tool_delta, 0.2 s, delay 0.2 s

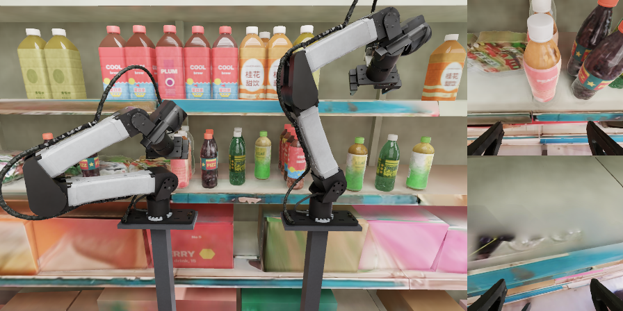R 414 26 808, 20 57 80, 98 -6 -20, 87. L -202 231 805, 2 53 85, 100 -1 -2, 87. Camera 391, 0 28 96, 100 0 0

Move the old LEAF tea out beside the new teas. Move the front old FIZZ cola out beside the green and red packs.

R391475526494495504499 L511561539498526485499
